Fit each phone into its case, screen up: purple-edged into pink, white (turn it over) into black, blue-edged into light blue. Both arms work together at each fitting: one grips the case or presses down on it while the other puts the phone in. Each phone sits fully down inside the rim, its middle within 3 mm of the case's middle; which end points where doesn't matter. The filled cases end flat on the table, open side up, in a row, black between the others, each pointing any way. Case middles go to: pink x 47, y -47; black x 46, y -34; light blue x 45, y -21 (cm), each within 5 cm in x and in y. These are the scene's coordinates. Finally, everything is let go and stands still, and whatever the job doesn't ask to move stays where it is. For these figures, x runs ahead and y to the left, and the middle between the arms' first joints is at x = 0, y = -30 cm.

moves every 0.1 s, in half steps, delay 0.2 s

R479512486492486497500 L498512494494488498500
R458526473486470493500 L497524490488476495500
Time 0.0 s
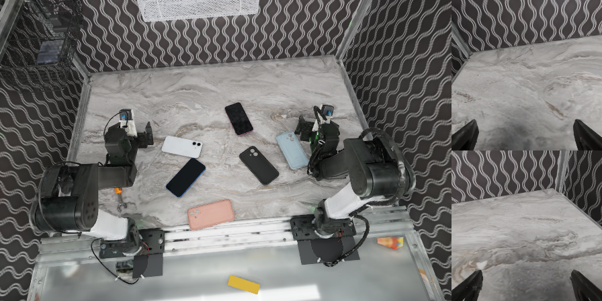C563 R578692381514529595599506484094 L417687376491532594599512505093

R430532443481452489500 L533530488482472493500
R411528421481438487500 L563528491479472490500
R393514400483426485500 L602516499481474491500
R380510389485418485500 L618504508485472491500
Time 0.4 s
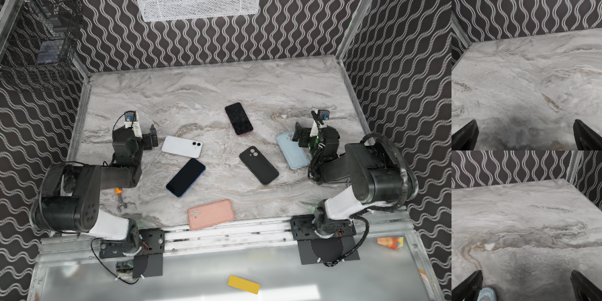C563 R574696378506535594600504492094 L419691375487537592599512509093

R376516381483416485500 L628506509485470491500
R379530375477416482500 L626512505480468493500
R383538371471416480500 L624516501478466492500
R387542368470416478500 L622516499478466492500
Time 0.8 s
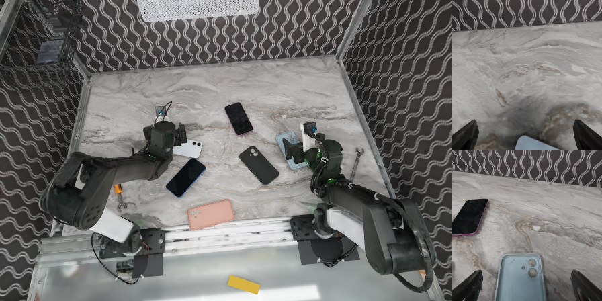C563 R556692361471536589595496532094 L447692377487547587599507511093

R383534369474416476500 L619520495476468496500
R379510375481414479500 L615524490474468500500
R375498377485412481500 L607522488474470504500
R377492377489412483500 L599522483473472506500
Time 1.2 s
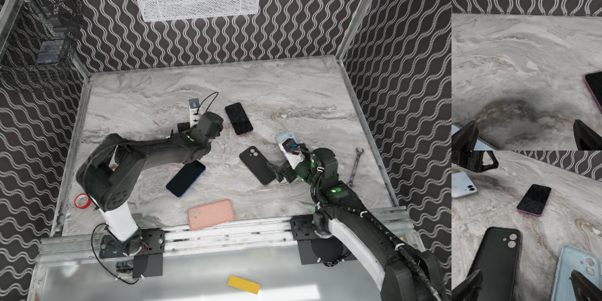C563 R537693343441545567572491569094 L475693380484556582598501519093

R377498373489412483500 L584520480473476510500
R381502371487412483500 L572518481475478512500
R384496379491416485500 L563516487481480511500
R386488391493420491500 L561514492485484507500
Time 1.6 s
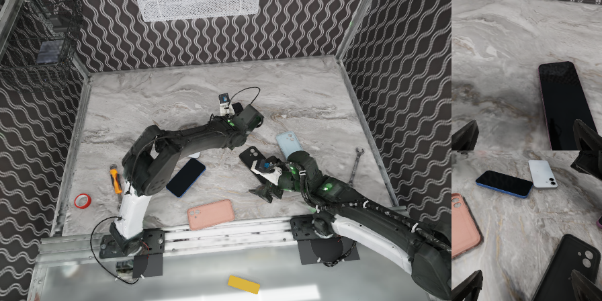C563 R519694326423555534535492593094 L497694381481564575597499526093

R398488414496436498500 L545522493490488505500
R410490435498448504500 L534526494494490506500
R443502458500466506500 L509536491493492508500
R466512473500478506500 L495542490493494510500
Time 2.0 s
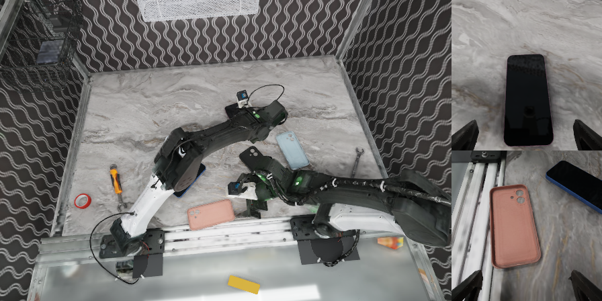C563 R501699306426567493491500600094 L513696383479568570595496532093

R483510483500486506500 L483536485493496512500
R491510485498490506500 L483528487493498512500
R495506486498492504500 L483524487495498512500
R497502486498492504500 L483522487495498512500
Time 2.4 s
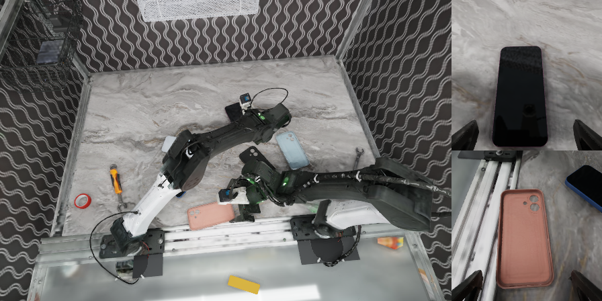C563 R497702303428568487482500598094 L516700383478569569594496534093

R497498486498492504500 L485522489495498512500
R497498486498492504500 L487518489495498510500
R499500486496492502500 L487518489495498510500
R501500484496492502500 L487514489495498510500
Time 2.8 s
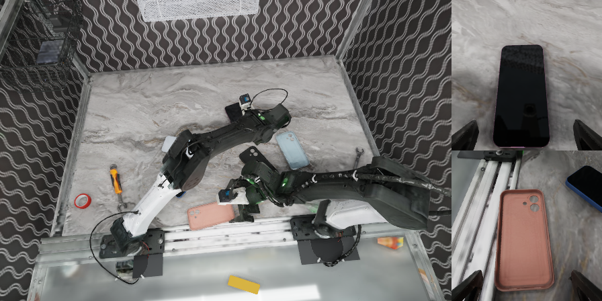C563 R496703303427567487482500598094 L515701383477569569594497534093

R501500486496494502500 L487512491495500510500
R501500490 L490508493497500508500
R500500494 L494500498
L496498498
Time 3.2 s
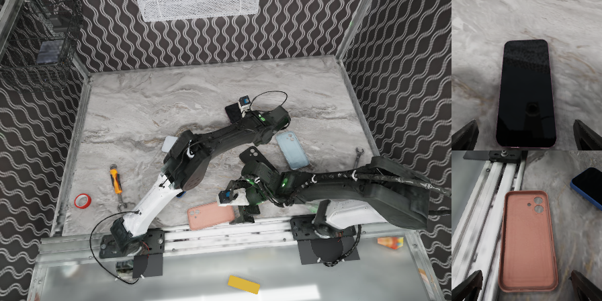C563 R496703302427567484479501598094 L514703382475570567594500535093

hold
hold
L498498502
hold
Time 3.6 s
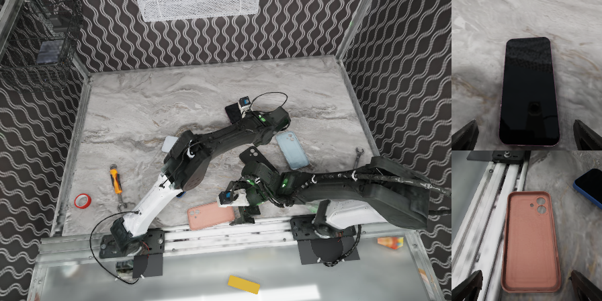C563 R496703301427566483478502598094 L514703381474570567594502534093

hold
hold
R489502507504498504500 L508508507502500494500
R481506513505496508500 L513516511507498490500
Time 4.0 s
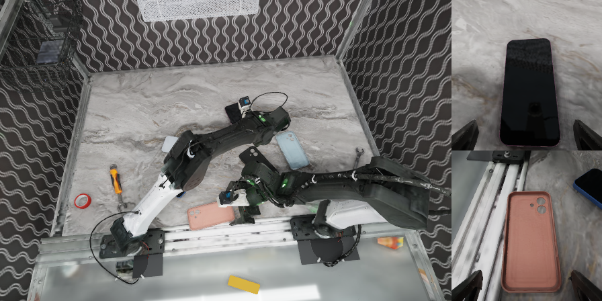C563 R496703301427566483478502598094 L513703382474569567594502535093

R483516513506498506500 L513524509505498490500
R487520511504498506500 L512530507505500492500
R498526506500500502500 L504534502
R504532502498500496500 L500532500500500498500
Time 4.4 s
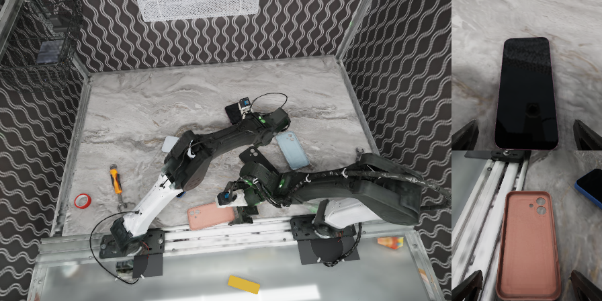C563 R495705301427566482477500597094 L514705382475569568594500535093

R504520502 L504518502
R502508504 L508504507
R502502506 L508500505
R502502506 L508500505
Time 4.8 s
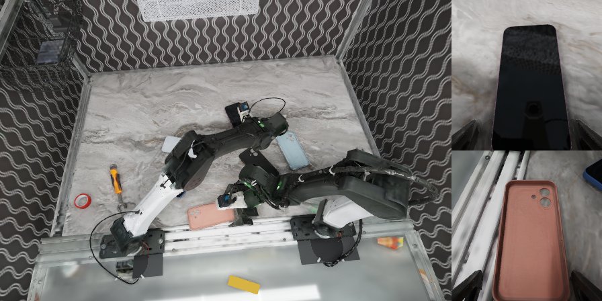C563 R495710301428567481476501597094 L513710381474569568594501535093

R502502506 L506500504
R502502504 L506500504
R502502504 L506500504
R500502504 L504500502
hold
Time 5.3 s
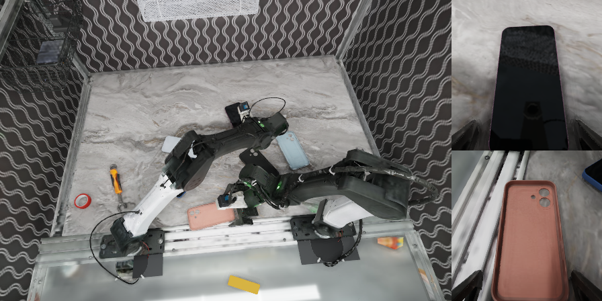C563 R495710301428567481476501597094 L514710382475569568594500535093

hold
hold
hold
R502500500500500500460 L502498502500500498460
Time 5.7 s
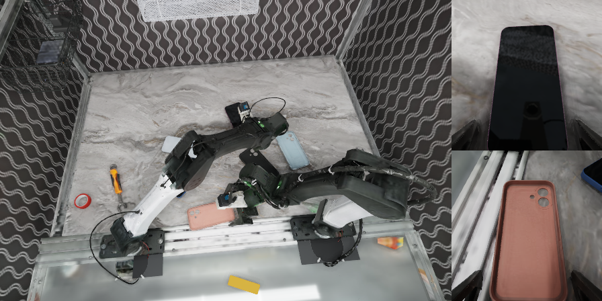C563 R495710301427566482476501597094 L514710382475569568594499535093

R502502500500500500460 L502498502500500498460
R502502502500502500460 L502498500500500498460
R502502500500500500460 L502498500500500498460
R502502500500500500460 L502498500500500500460
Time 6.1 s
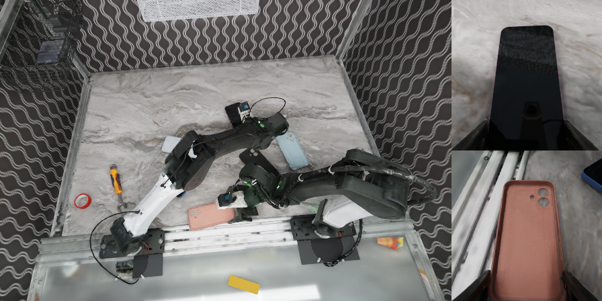C563 R495710301427566481476501597075 L514710382475569568594499535071

L502498500500500500460
L502488504504500498490
L504476506508498497490
R494488500502500506490 L511452511515500493490
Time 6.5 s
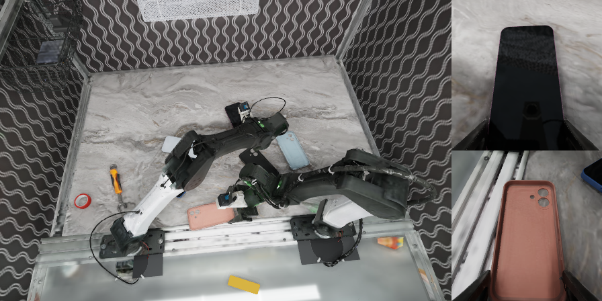C563 R495710301427566481476501597075 L514710382475569568594499535071

R488474501503498514490 L517428515523502488490
R492458497503494520490 L513402517527506486490
R495442492504490528490 L507376515531510484490
R500424502504484530490 L479364509527518488490
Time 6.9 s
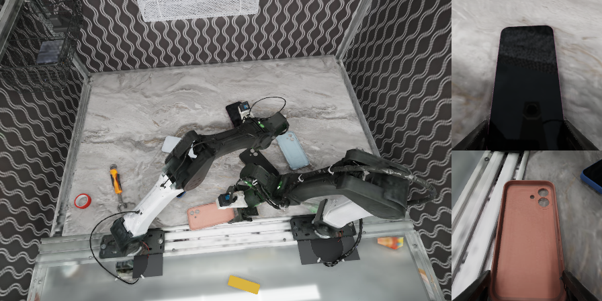C563 R495709301426565481476501597075 L515709383477568570594496535071

R503416510506480530490 L457358507527522490490
R511420547504482522490 L426372503521530493490
R515422571503484514490 L406390503516534497490
R525432602500486506490 L390414500512542499490
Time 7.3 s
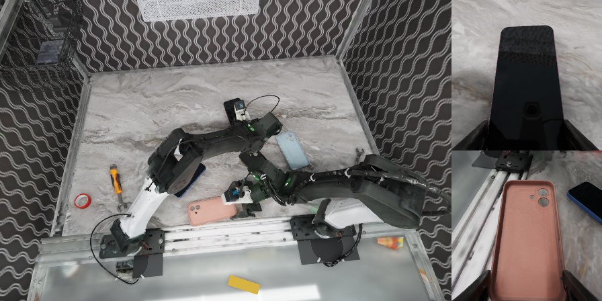C563 R497703303420558481474496597075 L511702380483565574596494527071

R536450609498484498490 L390424494510548501490
R548478608493482487490 L391436482508558503490
R553490600489480485490 L393440478506564504490
R555492594487478485490 L392446470506572506490
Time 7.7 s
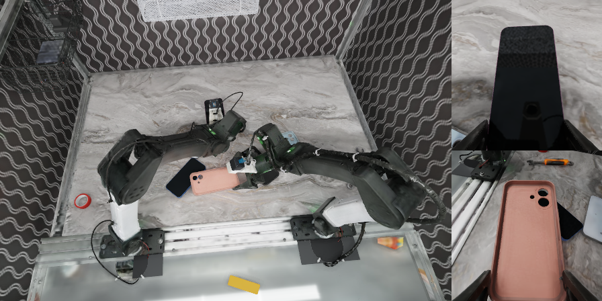C563 R500692328418555485476491597075 L486696375493567574599500510071

R556492592483480487490 L392452466503578508490
R553496594483482487490 L403454459503586508490
R551498596481484489490 L415456454503592508490
R543506595485488491490 L431458449503596508490
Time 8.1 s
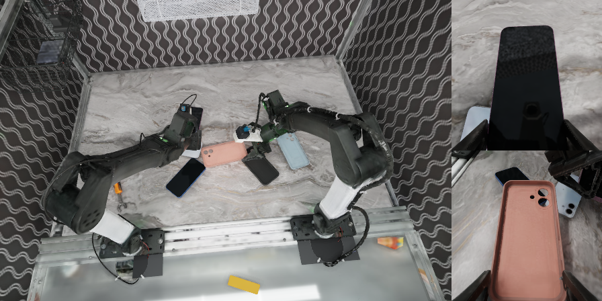C563 R507693350423562483473493596075 L463695369505573568599504488071

R539514595489490491490 L442462444503598508490
R531528568491492491490 L458462445503598510490
R523536548491494491490 L470460446503598512490
R515540509488494493490 L493442459507596513490
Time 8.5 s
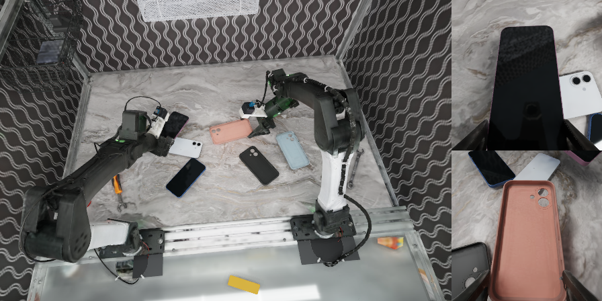C563 R514696376426564481470494595075 L441692361524578557588507453071

R509538489486496495490 L506432472511594513490
R507530480486498495490 L541442485509586511490
R505526480488498495490 L567452491505576508490
R505526480488498495490 L600462501506560502490
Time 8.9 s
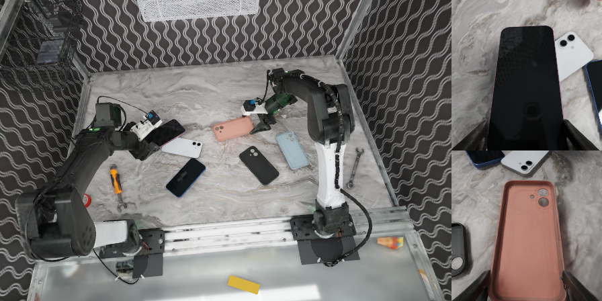C563 R516703381427565479468495595075 L434686357535583543563513424071

R505528480488500495490 L623466513508548497490
R505526480488500495490 L627476521508532495490
R505522480488500495490 L616482532509518493490
R505516482488500495490 L607486542511506493490
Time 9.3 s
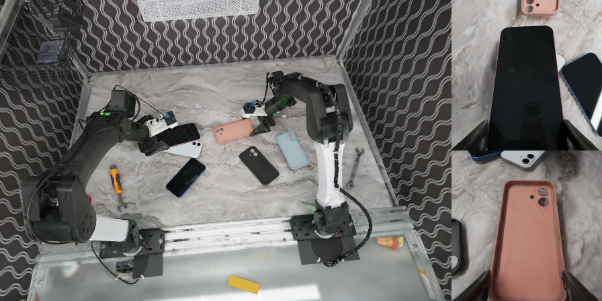C563 R516706381427565478468496595075 L448684357542586530537514408071

R505514480488500497490 L607486550513502489490
R505510480488500497490 L599486551515502489490
R503508480488500497490 L591486549515502487490
R503504480488500497490 L569486543515500487490
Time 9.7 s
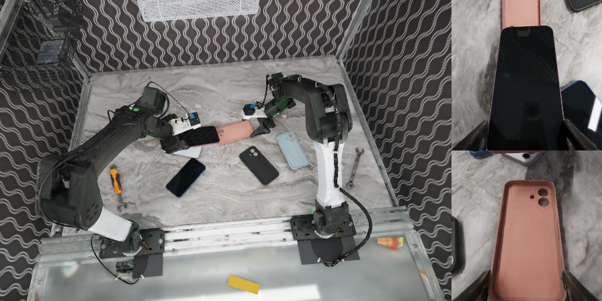C563 R516708381428565478468496594075 L462687359542587525530512405071

R503504480486500497490 L555484538513500487490
R503504480486500495490 L544482533513500487490
R503504480486500497490 L538480531515500487490
R503502480488500497490 L538480529515502487490
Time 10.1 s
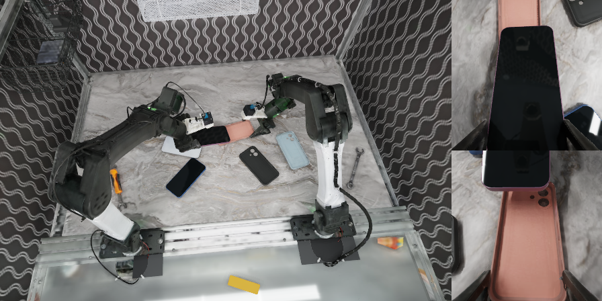C563 R516709381428565478468496595075 L472692362542588524529512405071

R503498484490500497490 L536482527515502487490
R501498490494500498490 L536490523511502487490
R500498494 L535492521511504487490
L533492518511504489490
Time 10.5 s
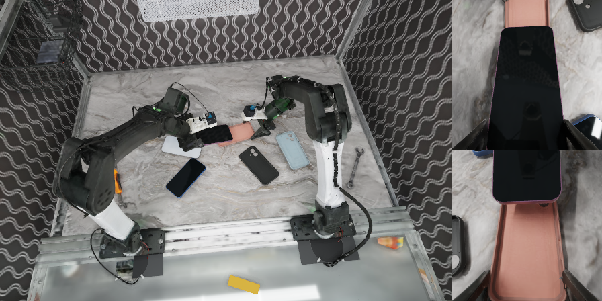C563 R517709379428565475468500595075 L474693364542587526530514405071

L531492514509504489490
L529488512509504489490
L525486510509504489490
L523482510509504489490
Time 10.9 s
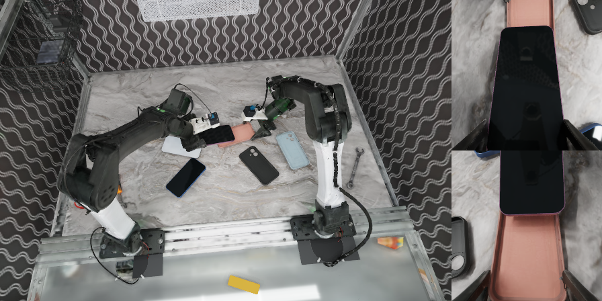C563 R517709378429565474468502595075 L476696365542587526530514405071

L521482510509504489490
L522482508509504489490
L522482508507504488490
L518484505507504490490
